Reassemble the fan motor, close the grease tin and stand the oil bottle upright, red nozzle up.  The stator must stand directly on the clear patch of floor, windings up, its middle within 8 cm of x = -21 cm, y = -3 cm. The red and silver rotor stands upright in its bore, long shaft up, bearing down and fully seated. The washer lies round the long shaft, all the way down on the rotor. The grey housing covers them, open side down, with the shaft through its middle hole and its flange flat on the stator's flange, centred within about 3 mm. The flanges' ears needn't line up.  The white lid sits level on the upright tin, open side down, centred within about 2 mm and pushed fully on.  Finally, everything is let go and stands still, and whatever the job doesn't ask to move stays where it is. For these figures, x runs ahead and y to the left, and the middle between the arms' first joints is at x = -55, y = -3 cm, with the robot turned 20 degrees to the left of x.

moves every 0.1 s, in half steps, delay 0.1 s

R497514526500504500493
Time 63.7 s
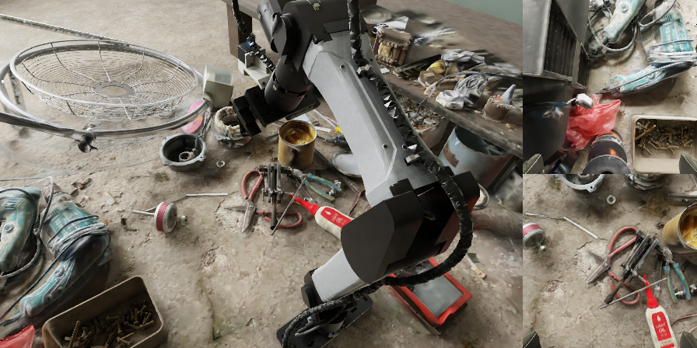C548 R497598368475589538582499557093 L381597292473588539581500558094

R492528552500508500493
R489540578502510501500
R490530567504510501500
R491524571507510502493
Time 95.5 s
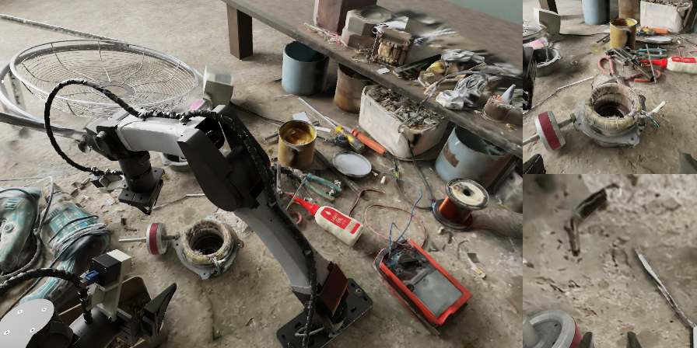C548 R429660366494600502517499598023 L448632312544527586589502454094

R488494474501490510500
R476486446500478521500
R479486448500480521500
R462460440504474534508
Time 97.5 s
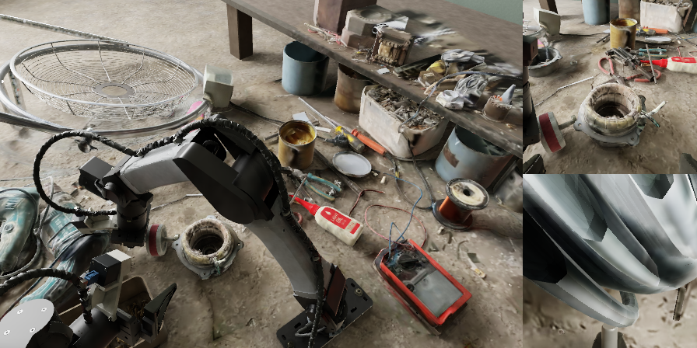C548 R420669347471596498494500600008 L448632312544527586589502454094

R496502499502496506500
R496502499502496506500
R496486499500496521500
R496470501500496535500
R500454500499496546500
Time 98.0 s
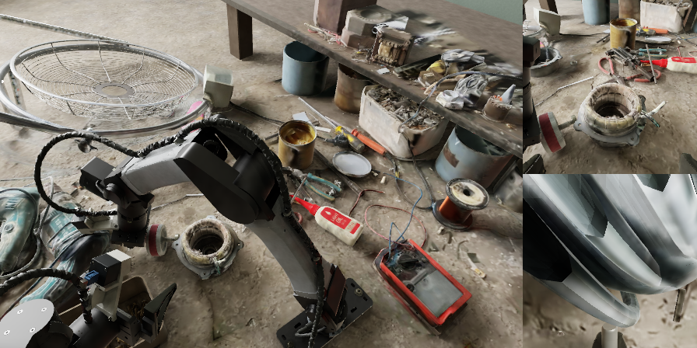C548 R420669347468595499494499600008 L448632312544527586589502454094

R499444496494494552500
R504436499493494554500
R510430499493494556500
R504438501496496543500
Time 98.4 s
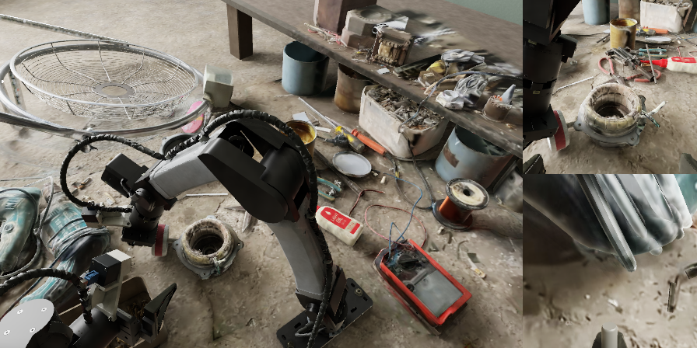C548 R421665346448585497493499600008 L448632312544527586589502454094

R498450501498496530500
R494460502499498517500
R494462502500498515500
R494462502500498515517
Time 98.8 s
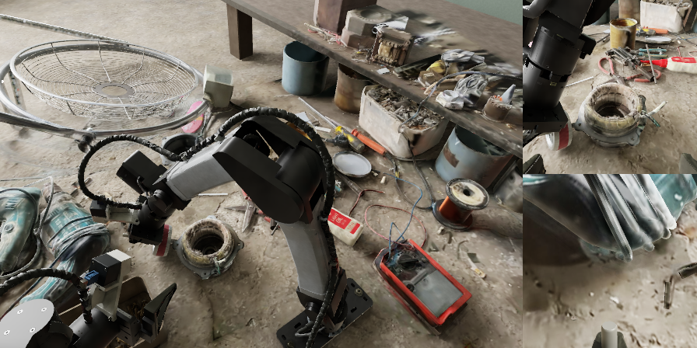C548 R422663346440580496493500600008 L448632312544527586589502454094

R494462502500498515517
R494462502502498514510
R495464504501498512500
R495464504501498512500
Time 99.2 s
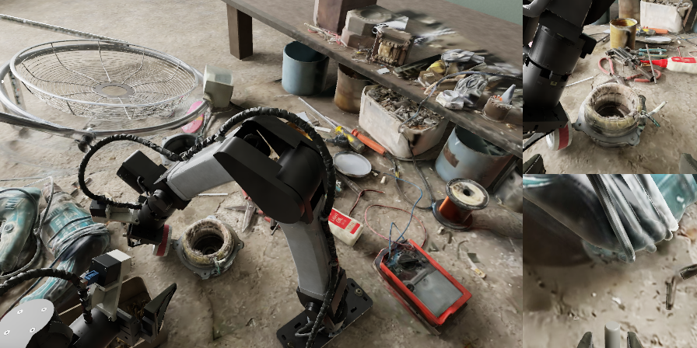C548 R422662346440580495492500600024 L448632312544527586589502454094

R495466504501498512500
R497468505503500497500
R499472504505500482500
R500474506506500469500
R504488507507500459500
R520512496504498447500
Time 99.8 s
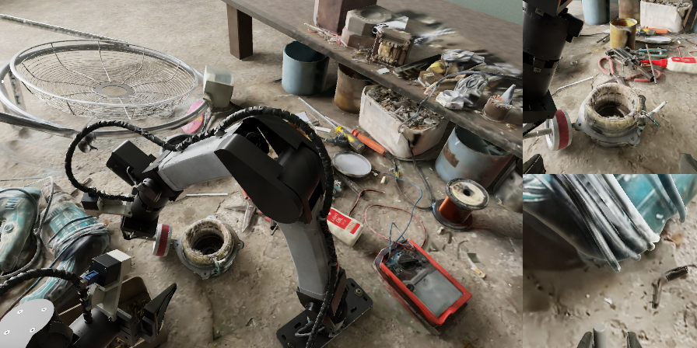C548 R420658348445583497493499600024 L448632312544527586589502454094

R533526493502498441500
R540522493501500439500
R540516495504500441500
R538512493504500441500
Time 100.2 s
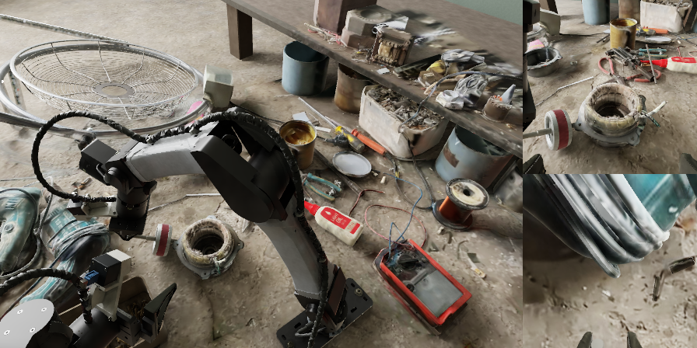C548 R420660348467595499493499600024 L448632312544527586589502454094

R540512493504500441500
R540510493501502454500
R541506492499502469500
R540500493498502480500
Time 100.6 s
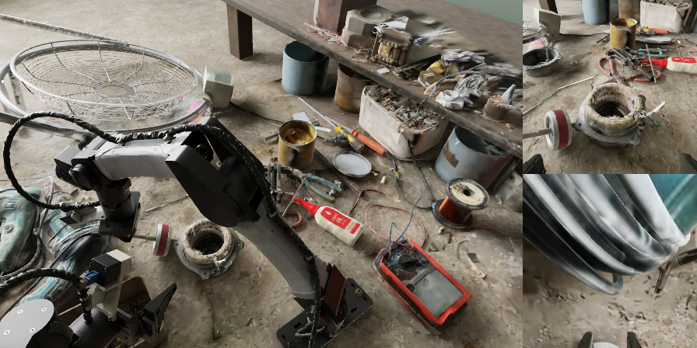C548 R421662348489599501491498600024 L448632312544527586589502454094

R524496497499502488500
R515494500500502494500
R508494500
R506496500
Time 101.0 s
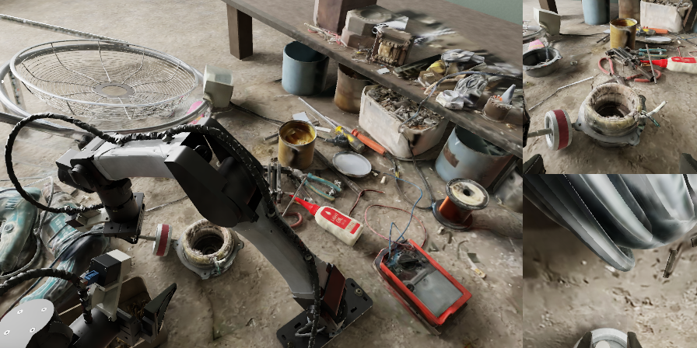C548 R424662347495600500491499600024 L448632312544527586589502454094

R506496500
R506496500
R506496498
R506496498
R506496498
R506496498
R506496498
R504496499
R502496499
R502496499
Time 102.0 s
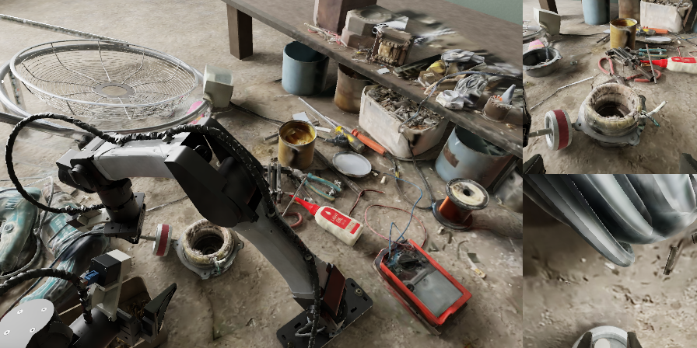C548 R425662347496600501492499600024 L448632312544527586589502454094

R500494500
R498494501
R498496501
R498496501
R498494501
R498494501
R498494501
R498494501
R498494501501500502476
R498496501501500502476
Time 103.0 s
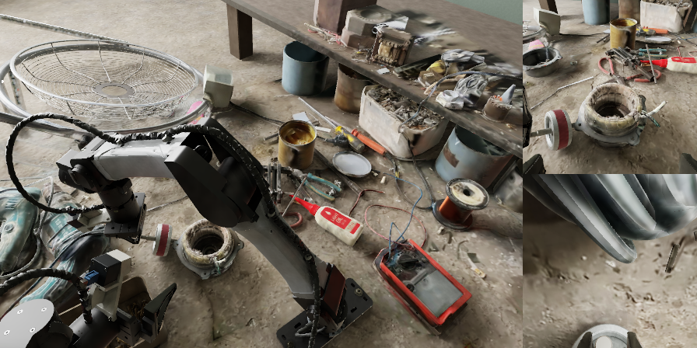C548 R425662347496600500492499600016 L448632312544527586589502454094

R499496502501500502492
R497496503501500502493
R497496503501500502493
R497496503501498502493
R485478513503498503493
R473458520505498505493
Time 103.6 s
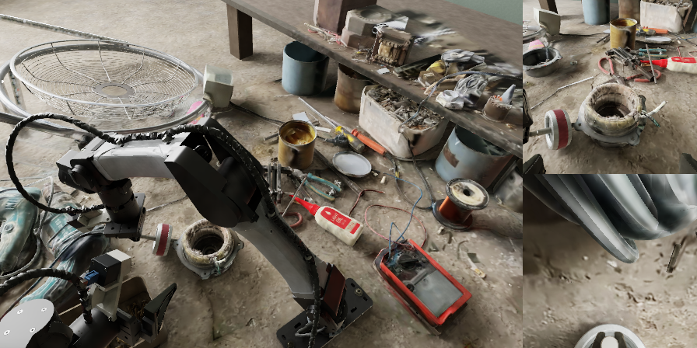C548 R425662347496600500492500600008 L448632312544527586589502454094

R462428527507500510493
R460400528507500519493
R476372519507502531493
R489358512505502540493
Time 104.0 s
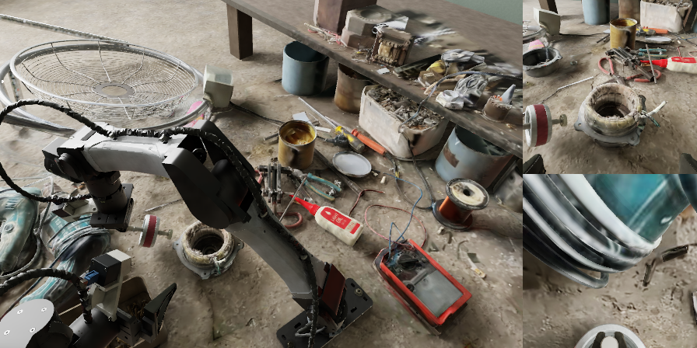C548 R417655350490599502493497600008 L448632312544527586589502454094

R503352503504500549493
R504334505505502561493
R497358511507502554493
R491366511511500559493
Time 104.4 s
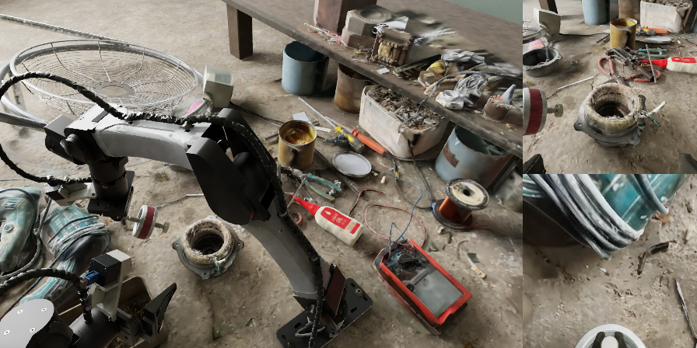C548 R420643349477597502494497600008 L448632312544527586589502454094

R486378510510498564493
R493376506510498570493
R492358509512498578493
R485340513516498587493
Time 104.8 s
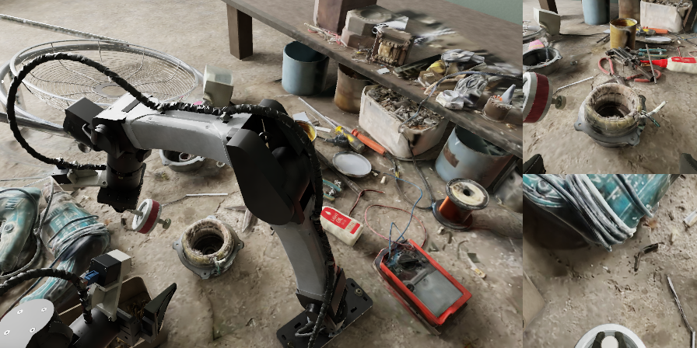C548 R424635348462592502497497600008 L448632312544527586589502454094

R471356515515496575493
R470354513516496577493
R484360511517496580493
R507358504518496586493
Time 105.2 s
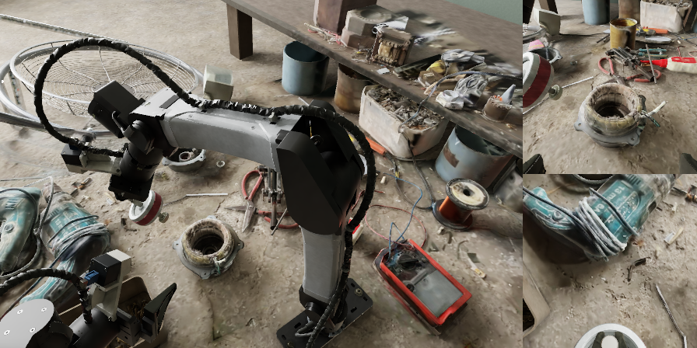C548 R427626348443582504499494600008 L448632312544527586589502454094

R529356500520494586493
R534350501523492589493
R523354502527490586493
R529364498527488582493
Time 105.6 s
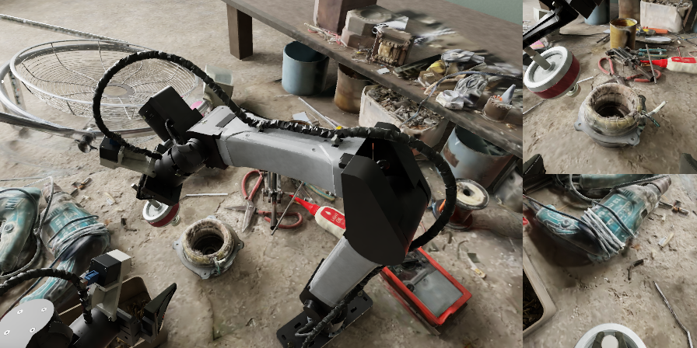C548 R439623347428569506504495600008 L448632312544527586589502454094

R532368495529486579493
R539372491530486577493
R523372493532486570493
R516372491533484565493
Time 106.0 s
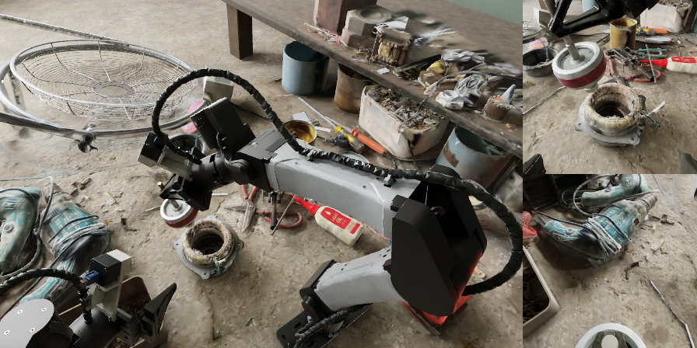C548 R450621346417555509508496600008 L448632312544527586589502454094

R510374491535482563493
R514380492534484561493
R512384490535484557493
R507386490536484552493
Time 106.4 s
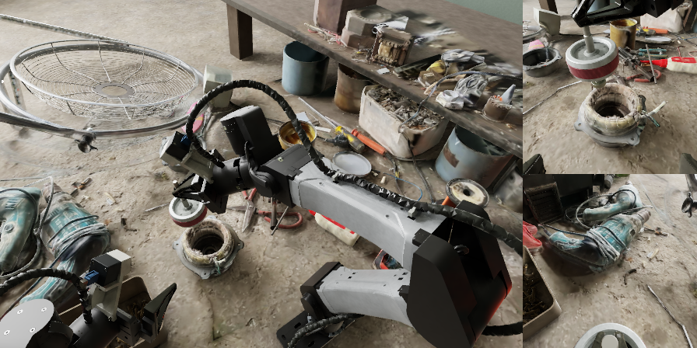C548 R456619345411544510509496600008 L448632312544527586589502454094

R503386489537484548493
R502388491538484545493
R502392491537484543493
R504396491537484543493
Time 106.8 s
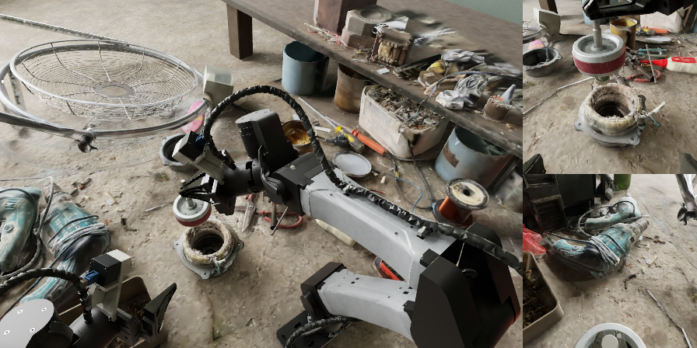C548 R459617345408538509509496600008 L448632312544527586589502454094

R505400490537486541493
R501400489536486540493
R495400489538486537493
R491400490537486535493
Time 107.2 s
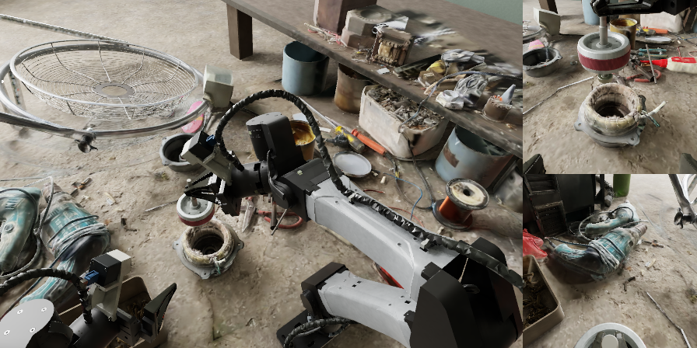C548 R461617345406534510509497600008 L448632312544527586589502454094

R490404493537486533493
R490404495537486533493
R490406495537486533493
R490406495536488531493
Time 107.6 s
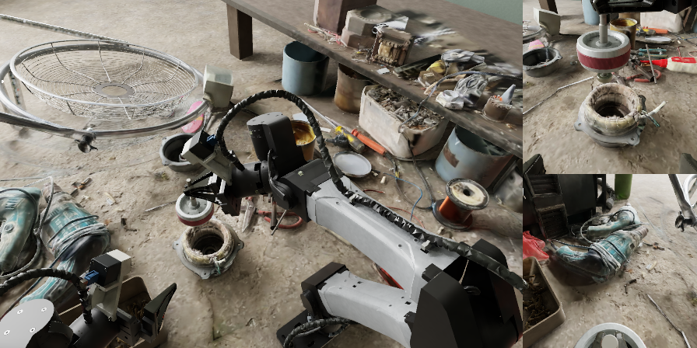C548 R461616344406533509508497600008 L448632312544527586589502454094

R492408494536488531493
R493408496536488531493
R493408496536488531493
R501436496535488527493
R511464495531490522493
R511484495531490522493
